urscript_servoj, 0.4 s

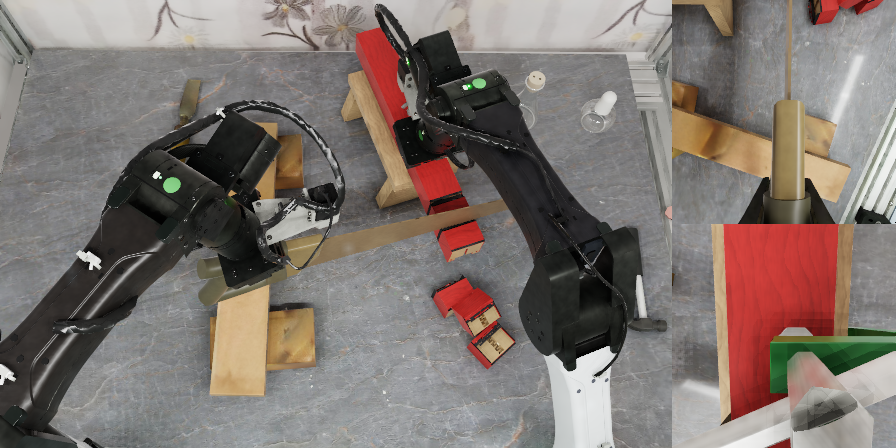R joints 21 130 122 -62 1 2, 487 -117 124, 31 11 -94, 33 -94 0, 50. L joints -34 95 96 -76 12 36, 274 85 222, 9 -31 -95, -94 -33 2, 24. Camera -1 -1 958, 40 1 -92, 1 -100 -1
servoj([0.3711, 2.2694, 2.1314, -1.0856, 0.0092, 0.0314]) # right
rq_move(118) # right
servoj([-0.5914, 1.6633, 1.6827, -1.3302, 0.2176, 0.6242]) # left
rq_move(189) # left

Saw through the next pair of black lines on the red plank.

servoj([0.3715, 2.2808, 2.1263, -1.0801, 0.0104, 0.0354]) # right
rq_move(231) # right
servoj([-0.6752, 1.7663, 1.7631, -1.2471, 0.1773, 0.4675]) # left
rq_move(255) # left
